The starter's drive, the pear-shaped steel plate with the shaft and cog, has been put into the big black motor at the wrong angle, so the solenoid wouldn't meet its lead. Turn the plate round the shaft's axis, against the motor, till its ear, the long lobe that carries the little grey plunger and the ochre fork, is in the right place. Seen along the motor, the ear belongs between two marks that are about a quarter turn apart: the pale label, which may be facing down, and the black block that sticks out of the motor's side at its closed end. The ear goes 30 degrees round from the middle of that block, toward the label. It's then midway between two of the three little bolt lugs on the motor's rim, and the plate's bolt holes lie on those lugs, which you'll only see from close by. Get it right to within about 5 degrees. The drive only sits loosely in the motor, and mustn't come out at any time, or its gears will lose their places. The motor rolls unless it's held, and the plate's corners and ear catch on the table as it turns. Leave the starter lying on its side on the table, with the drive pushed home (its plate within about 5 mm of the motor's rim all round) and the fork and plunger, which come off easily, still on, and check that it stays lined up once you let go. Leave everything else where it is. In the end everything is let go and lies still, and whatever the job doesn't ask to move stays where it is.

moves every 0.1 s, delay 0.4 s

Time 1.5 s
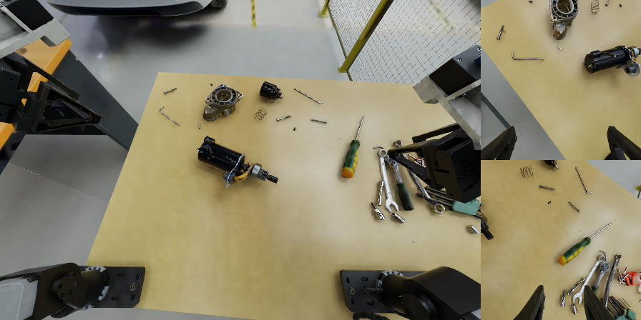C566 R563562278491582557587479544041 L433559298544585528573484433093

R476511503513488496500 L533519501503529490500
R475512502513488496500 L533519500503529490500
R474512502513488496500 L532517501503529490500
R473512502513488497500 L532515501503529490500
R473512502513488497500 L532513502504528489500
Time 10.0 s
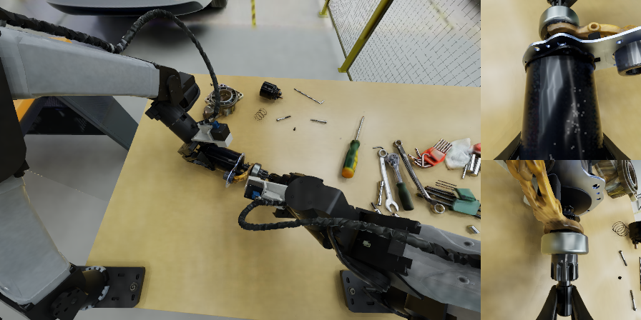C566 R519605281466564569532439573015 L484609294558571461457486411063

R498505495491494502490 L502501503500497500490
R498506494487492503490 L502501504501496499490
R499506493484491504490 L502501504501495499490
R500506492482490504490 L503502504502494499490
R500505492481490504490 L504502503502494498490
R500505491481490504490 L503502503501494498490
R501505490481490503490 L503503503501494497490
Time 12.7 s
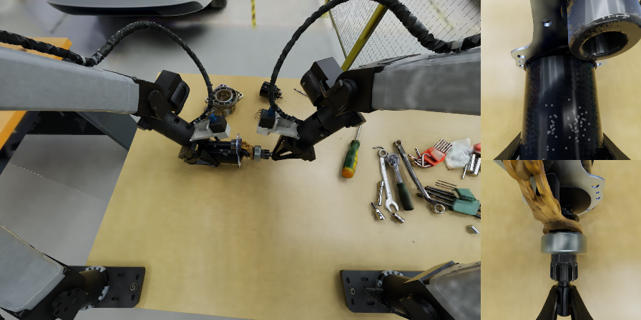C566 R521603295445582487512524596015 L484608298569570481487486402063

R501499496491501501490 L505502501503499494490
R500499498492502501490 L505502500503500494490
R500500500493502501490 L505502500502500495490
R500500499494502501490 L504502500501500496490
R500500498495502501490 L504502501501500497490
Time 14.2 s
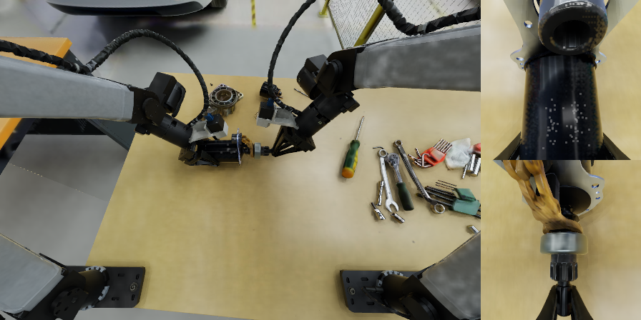C566 R521603297444579474508536593015 L484608299572568486492487401063

L502502499
L502502499
L502502499
L502502499
L502502499
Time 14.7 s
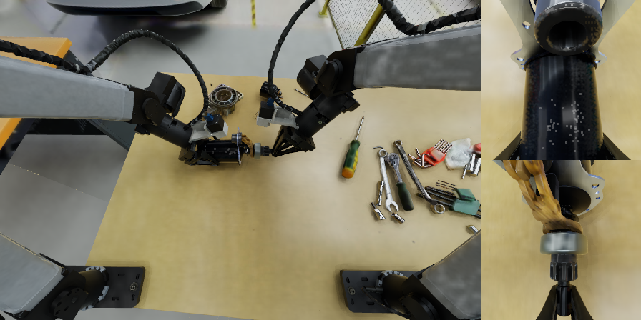C566 R521603297444578473509538592015 L484608299572568486492488401063

L501502498
L501502498
L501502498
R500500500501499500531 L501502498
R500500500501499500531 L501502499
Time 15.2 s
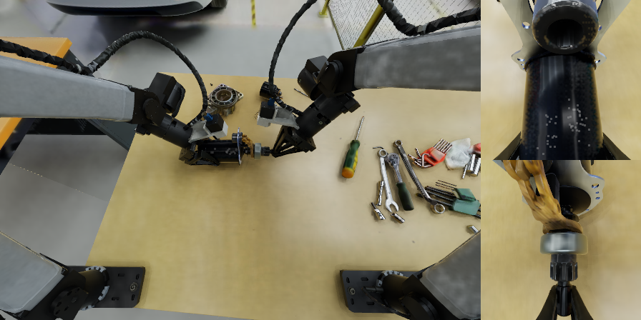C566 R521603297443578473510539591015 L484608299573566486491488401063

R500499499501499500522
R502499495 L497502502500498503490
R502499494498497499500 L494502505501497504490
R502499494499498499500 L493502505501497504490
R501499498503498499500 L493502505501497504490
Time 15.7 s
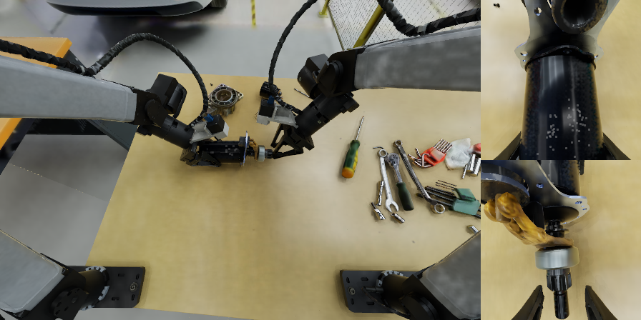C566 R520603298442578476511537592044 L486608298575564483488488401063

R501500504508498499500 L493502505501497504490
R500500508516498499500 L494502505501497504490
R500499512524498499500 L494502505501497504490
R499498513528498499500 L495502504501498503490
R497496515530498499500 L495502503501498503490
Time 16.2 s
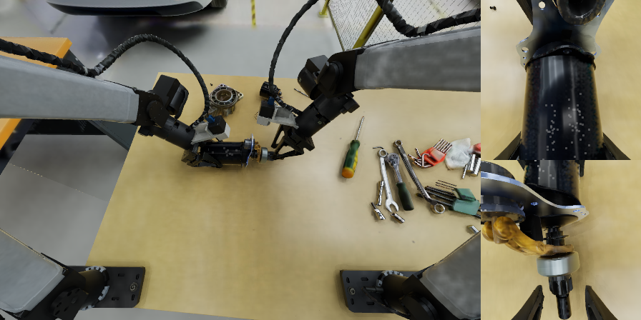C566 R521603298443578475511538592044 L486608297575564483488488402063

R496497517530498499500 L496502503501498503490
R497497518530498499500 L496502503501498503490
R497496519530499499500 L496502503501499503490
R497495520531499499500 L496502503502499503490
R496493520531499500500 L496502503502499503490
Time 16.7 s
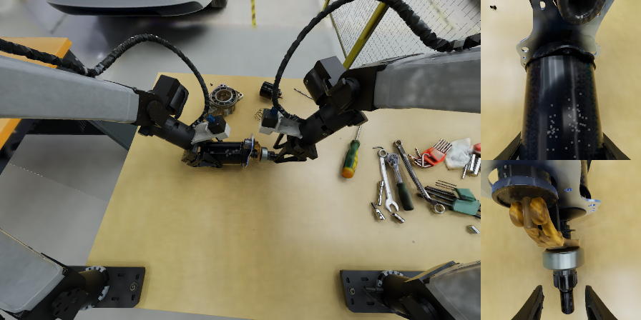C566 R522603296444583492509516598044 L486608297575564483488487402063

R496492520532499500500 L497502503502499502490
R496490521532499500500 L498502502
R495488521533499500500
R494486523533499501500
R495485522534500501500
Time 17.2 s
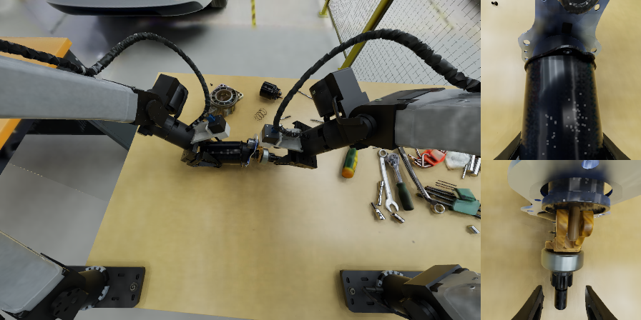C566 R522604296445583513506489599044 L486608297574565483490486401063

R495486520530500501500
R496487517527500501500
R496486516523500501500
R497488513519500501500
R496489511516501501500
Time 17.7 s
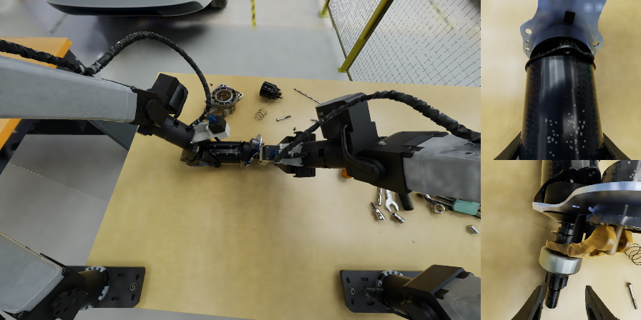C566 R522605296446576537502457590044 L485608298572568485492487401063

R496489511513501502500
R496488512510501502500
R497487513509501502500
R497488512508501502500
R497489511507502502500
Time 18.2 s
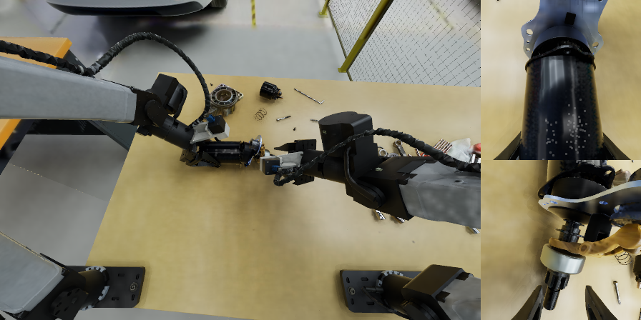C566 R522606296446570547499443582044 L485608298573567485491487401063

R498490511506502502500
R498491509505502501500
R498493507504501501500
R498493506504501501500
R498494505503500502500
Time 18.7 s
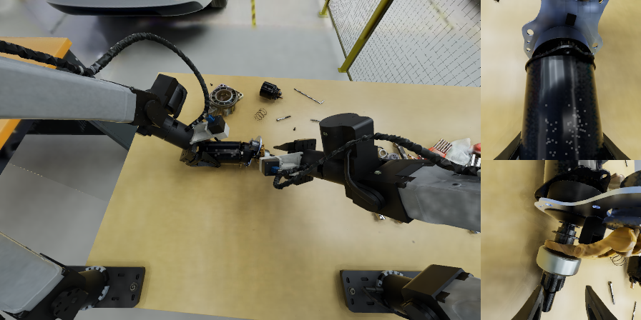C566 R522605297445567550499440580044 L485608298573567485491488401063

R498496503
R498498501
hold
hold
R500502498
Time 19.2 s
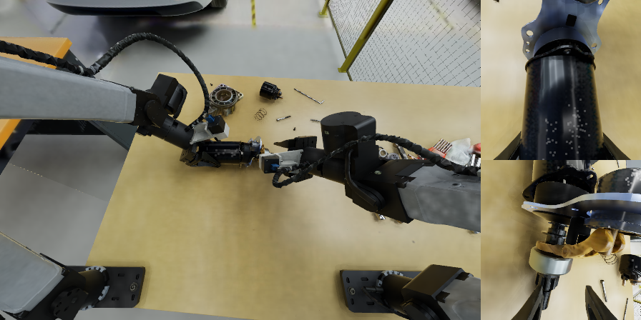C566 R522603299446565553501437578044 L485608298573567485491488401063

R500502498
R500502498
R500502498
R500502498
R500502498
R500502498
R498502495496498502500
R496502492494496505500
R498503491490494509500
R500503491487493512500
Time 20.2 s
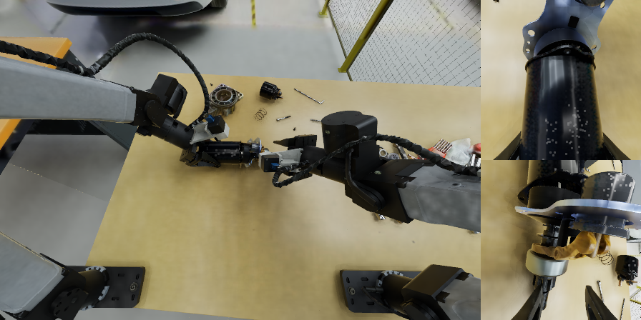C566 R522602299445564554501436577044 L485608298573567485490488401063

R504505492485494513500
R503507491484493514500
R502510491484493514500
R502510491484494514500
R499509493484494514500
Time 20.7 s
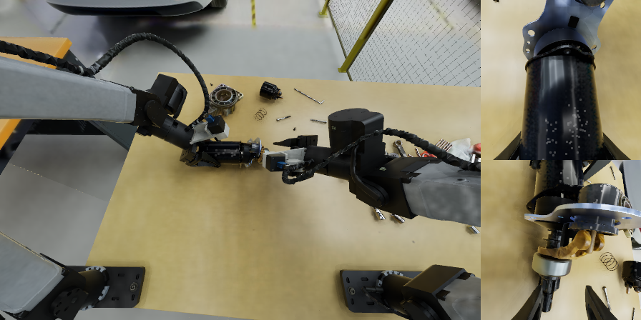C566 R521602298437562547503441581044 L485608298573567485491488401063

R496508494484494514500
R493507496484494514500
R491506496484494514500
R492507498485496512500
R493507499486497511500
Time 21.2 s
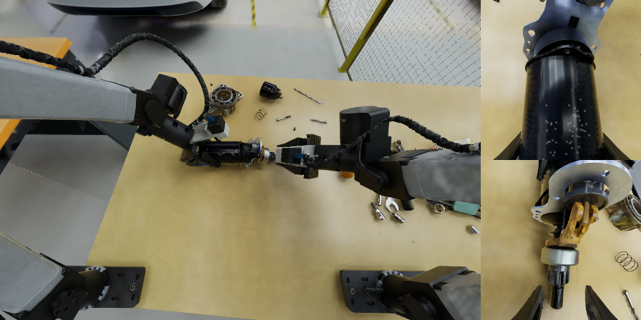C566 R524604297425557533507457590044 L485608298573567485491488401063

R495506499490498507500
R495506500494499504500
R495507501497500501500
R496508501
R496510500497501500500
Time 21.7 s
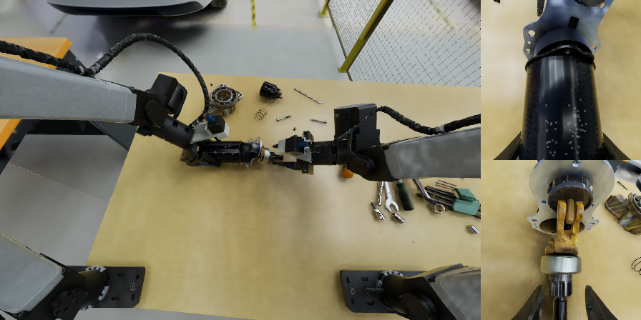C566 R521606298416550522507471595044 L485608298573566485491488401063

R495510499497500500500
R495510498497500499500
R496510498497500499500
R498508499497500499500
R499508499497501499500
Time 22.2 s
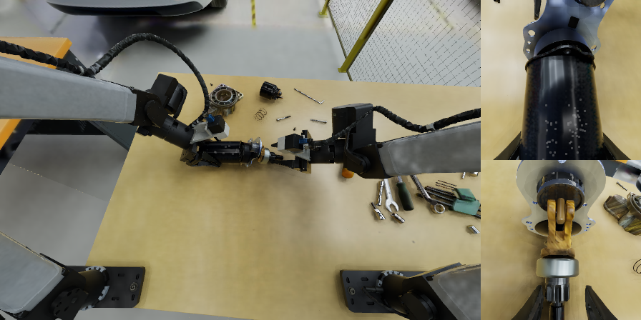C566 R520607299415548520508474596044 L485608298573566485491488401063

R499508499497501499500
R500508498497501499500
R500508498
R500505499
R501503500
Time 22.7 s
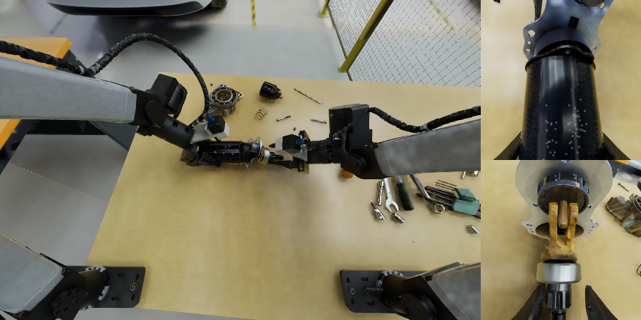C566 R519607299414547520508474596044 L485608298573566485491488401063

hold
hold
hold
R501501499500500499490
R500501498500500499490
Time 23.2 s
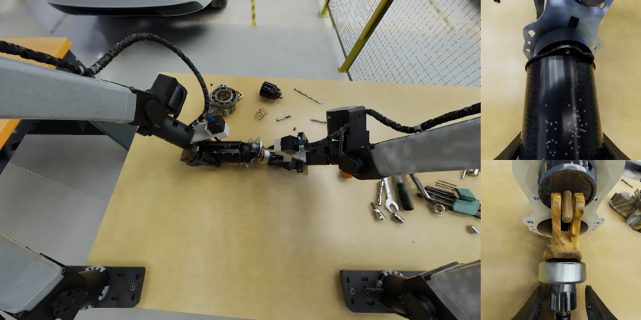C566 R519609298414548519508477597044 L485608298573566485491488401063

R500501498500500500481
R500500498500499500481
R500500498500499500482
R500500498500499500483
R500500498500499500490
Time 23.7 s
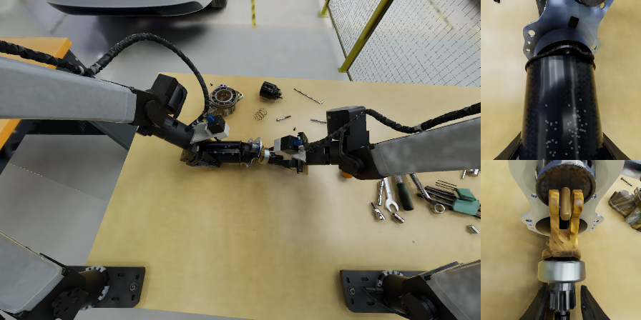C566 R519609298415549519508476597032 L485608298573566485491488401063

R500500498500499500490
R500500498500499500490
hold
hold
hold
